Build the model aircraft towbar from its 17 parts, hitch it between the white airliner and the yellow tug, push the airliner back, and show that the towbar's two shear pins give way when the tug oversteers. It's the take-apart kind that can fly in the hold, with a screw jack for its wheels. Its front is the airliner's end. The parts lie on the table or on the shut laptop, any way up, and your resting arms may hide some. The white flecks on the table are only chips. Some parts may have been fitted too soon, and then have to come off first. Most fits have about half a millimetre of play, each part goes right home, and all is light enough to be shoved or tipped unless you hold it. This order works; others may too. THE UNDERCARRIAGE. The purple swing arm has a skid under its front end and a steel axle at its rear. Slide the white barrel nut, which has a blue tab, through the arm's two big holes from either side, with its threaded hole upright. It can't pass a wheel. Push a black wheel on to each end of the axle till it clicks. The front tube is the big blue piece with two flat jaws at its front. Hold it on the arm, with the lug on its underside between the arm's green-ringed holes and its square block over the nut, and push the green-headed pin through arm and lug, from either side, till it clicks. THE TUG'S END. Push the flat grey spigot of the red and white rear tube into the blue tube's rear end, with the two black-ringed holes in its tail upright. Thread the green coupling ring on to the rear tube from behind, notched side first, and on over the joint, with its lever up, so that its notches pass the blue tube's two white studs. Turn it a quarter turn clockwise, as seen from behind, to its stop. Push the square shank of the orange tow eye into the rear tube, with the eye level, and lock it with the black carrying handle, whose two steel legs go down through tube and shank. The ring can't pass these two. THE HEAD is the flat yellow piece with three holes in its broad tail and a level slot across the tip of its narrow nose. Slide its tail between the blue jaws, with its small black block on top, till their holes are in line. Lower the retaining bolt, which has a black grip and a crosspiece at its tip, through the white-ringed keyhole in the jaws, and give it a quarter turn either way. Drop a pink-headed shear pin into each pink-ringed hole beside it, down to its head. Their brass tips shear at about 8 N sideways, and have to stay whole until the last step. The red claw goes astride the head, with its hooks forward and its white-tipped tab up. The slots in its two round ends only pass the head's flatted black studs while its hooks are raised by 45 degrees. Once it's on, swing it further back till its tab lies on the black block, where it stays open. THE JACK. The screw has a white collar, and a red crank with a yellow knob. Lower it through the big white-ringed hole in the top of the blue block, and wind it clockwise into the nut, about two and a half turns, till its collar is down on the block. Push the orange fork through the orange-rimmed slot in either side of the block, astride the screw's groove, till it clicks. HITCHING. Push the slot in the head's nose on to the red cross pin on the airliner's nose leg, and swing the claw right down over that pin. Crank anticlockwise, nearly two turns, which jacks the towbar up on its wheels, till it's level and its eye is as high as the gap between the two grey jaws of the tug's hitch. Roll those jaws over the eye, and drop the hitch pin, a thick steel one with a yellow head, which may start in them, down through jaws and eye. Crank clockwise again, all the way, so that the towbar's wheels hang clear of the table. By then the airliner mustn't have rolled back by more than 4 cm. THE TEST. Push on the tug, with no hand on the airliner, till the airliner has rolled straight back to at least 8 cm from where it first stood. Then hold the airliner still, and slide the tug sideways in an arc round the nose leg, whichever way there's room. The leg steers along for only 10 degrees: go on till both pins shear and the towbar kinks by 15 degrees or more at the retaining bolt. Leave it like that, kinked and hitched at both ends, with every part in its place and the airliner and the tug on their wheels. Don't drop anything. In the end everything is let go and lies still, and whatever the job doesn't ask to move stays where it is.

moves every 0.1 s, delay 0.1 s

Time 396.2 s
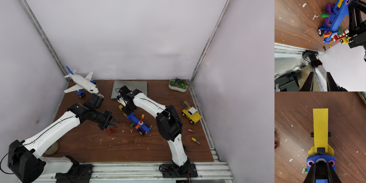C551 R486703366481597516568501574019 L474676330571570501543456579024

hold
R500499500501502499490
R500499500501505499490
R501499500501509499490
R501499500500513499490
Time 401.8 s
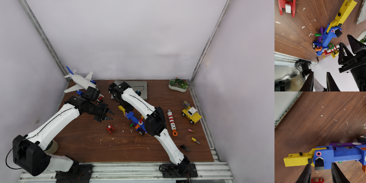C551 R491695370520597517565499424036 L465676344561579513532462587024

R541496521504513501500 L463518529494484514500
R539490520506513502500 L462519527494485514500
R539489519507513502500 L461520525494485514500
R541491518506513502500 L460520524494485515500
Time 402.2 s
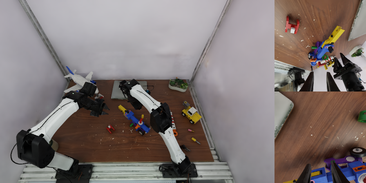C551 R506698375525596512554496416036 L455678353550585519522467592024

R528493514506509502500 L470518516494489512500
R529494512505509502500 L468518515494489512500
R532495510505510501500 L464519515493488512500
R539496509505512501500 L457521519493486513500
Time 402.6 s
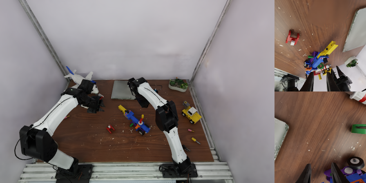C551 R517698378527596510544497410036 L447681360541589522514470594024

R531494509505509501500 L466519513494489511500
R532494508506510501500 L466520511493489512500
R534495506506510501500 L463520510492489512500
R540497502505512500500 L455523514492486513500
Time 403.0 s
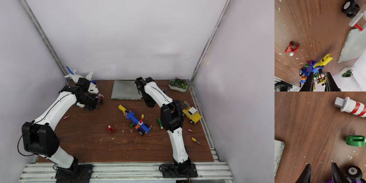C551 R529699379529595508535497406036 L438683365531592523506474596024

R530495505505509500500 L463521509493489511500
R532495504505510500500 L462521505492489512506
R534497500505510500500 L460520505491489512506
R540499495504512500500 L451522507490487513500
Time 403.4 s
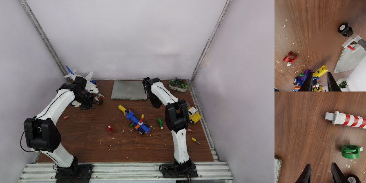C551 R539701378531595505525497403036 L428687369522595523497477597028

R531496499505509500500 L461521503491490511500
R532497500506510500500 L460521499491490512500
R533499496505510499500 L458521498490489512500
R538502491504512499500 L450522500489487513500
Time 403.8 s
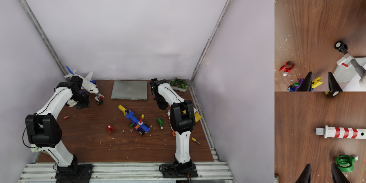C551 R550702375532595502515498401036 L417690372512597520489481598029

R530498496505510499500 L459521498490489511500
R531498494505510499500 L460521494489490511500
R532500491505510499500 L458520492489490512500
R537502485505512499500 L449521493488488513500
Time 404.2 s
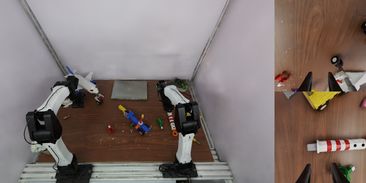C551 R561704371533594499504498400036 L406693374503599516480485597029

R529500491505510499500 L459519492489490511500
R528500491505510499500 L460519489488490511500
R528502488505510498500 L458519486487490511500
R533505480504512498500 L450520485486488512500
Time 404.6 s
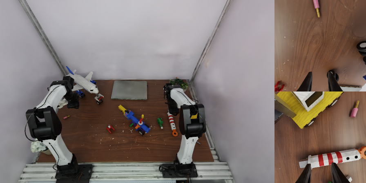C551 R571707365534594496492498400036 L394697374493599510470488595029

R527501486504510498500 L459519485487491510500
R526501487505510498500 L460518484488491510505
R526503484505510498500 L459518485488491510505
R528506477504511498500 L453519485488490511500
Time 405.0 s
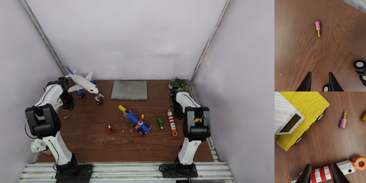C551 R579709359535593493483499402036 L384700373487599504463491592033

R524503483503510498500 L460518485489491509500
R519502486503508498500 L472522484489494507500
R515501487503507498500 L482523485490496505500
R513502484502507499500 L485525486490497504500
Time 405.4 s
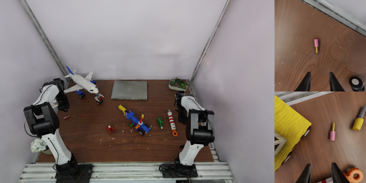C551 R586711351535593489473499404036 L374703371481598499456493589034

R513501486502506499500 L485527486490497504500
R511500490502505499500 L486527485490497504500
R509500492502504499500 L488526484490497503500
R508499494502504499500 L489524485491497503500
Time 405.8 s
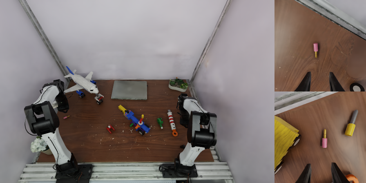C551 R589712346534593486468498405036 L371706371480598497454494589034

R508499494502504499500 L489523485491497503500
R508499494502504498500 L490522485491498503500
R508500493502504498500 L490522484491498503500
R507499494502503499500 L491521484491498503500
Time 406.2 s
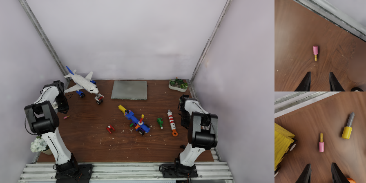C551 R590713344534593485466498406036 L370708371480598496453494588034

R506498497502502499500 L491520484491498503500
R505497500 L492518485491499503500
R503497501 L493517485491499503500
R503497501 L493516485491499503500
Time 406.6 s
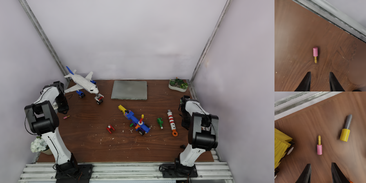C551 R591713343534593485464498407036 L370709371480598496453494588034

R503498500 L494516485491499502500
R503498500 L495514487492499502500
R502499500 L496508491495499501500
L498502495497499501500
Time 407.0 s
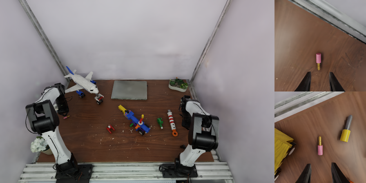C551 R591713343534593486464499407036 L368713368478597490452499588034

L500499497
L501499498
L501499499
hold
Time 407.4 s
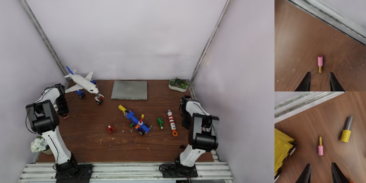C551 R592713343535593486464500407036 L368714367477597488451500587034

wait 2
L501499502
L501499502
L500499502
L500499502
L500499502
L501499502
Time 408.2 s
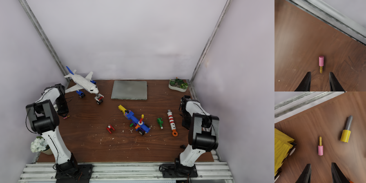C551 R592713343535593486464500407036 L368714366478597487451500587034

hold
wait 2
R503508503501500499500 L497508502501501500500
R506515505502499499500 L495515504502501501500
R507516505 L494517504
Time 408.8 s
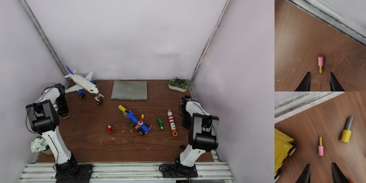C551 R592713343535593487463501407036 L368714367477597488451500587034

R507517504 L494520501
R505517503 L494518499
R504518501 L494516498
R504516500 L495515497
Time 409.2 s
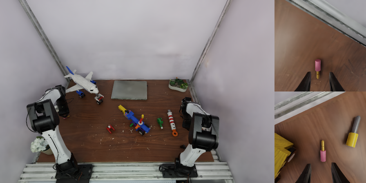C551 R594718343536593489463503407036 L367719368477597489451498587034

R503512502 L496511498
R502511500 L497511497
R502512498497499500500 L497511496499501500500
R502513495496499500500 L497513493
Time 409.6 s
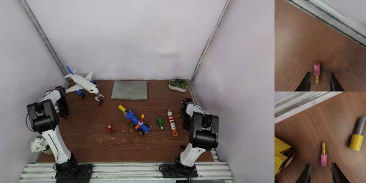C551 R594720343536593489463503407036 L366721367477597489451498587034

R502512495496499501500 L497512493498501500500
R501509497496499501500 L497509494
R501507499497499501500 L497506497
R500507500 L498505497
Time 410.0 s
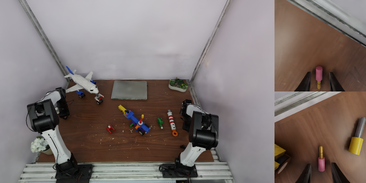C551 R595721342536593487463501407036 L366722366477597488450499587034

R500505500 L498505497
R500505500 L498505497
R500504500 L498504497
R500502501499499500464 L498503498499501500466
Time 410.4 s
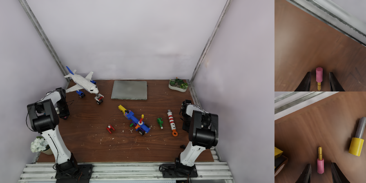C551 R595723341535593486464500407036 L366723366477597488451499587034

R500501502500499500464 L499501499499501500466
R500500502500500500485 L499501499499500500487
R500499502501500500491 L499500499499500500491
R500499502501500500491 L499500499499500500491
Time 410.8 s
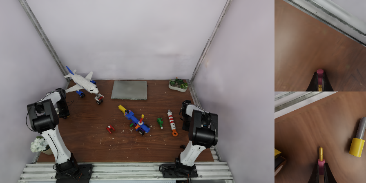C551 R595723341535592486464499407010 L366724366477597488452500588010

R500499502501500500491 L499500499500500500491
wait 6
R495485499499500502491 L502486497498500500491
R490471495497499505491 L504472495497501499491
R482471501498498509491 L510467490498503500491
R475477505500497512491 L515466488501506500491
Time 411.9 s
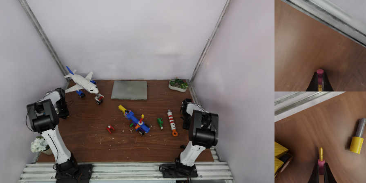C551 R595719343534593486464499407010 L366722364478596485452502588010

R469486508500496515491 L520466485503507500491
R466491510501495516491 L521464485504508501491
R462492513501494518491 L532470491505510501491
R458495516501493519491 L542477493504512500491
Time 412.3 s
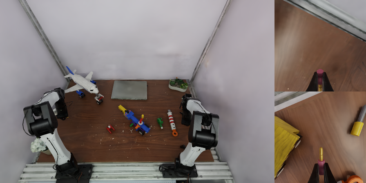C551 R587713350523597492468500405010 L370715358477596486457502590010

R456497517501493520491 L546483495504512500491
R454498515500493520491 L547485503504511500491
R453497512499493520491 L546487510505509500491
R453495512499493520491 L547488514505507499491
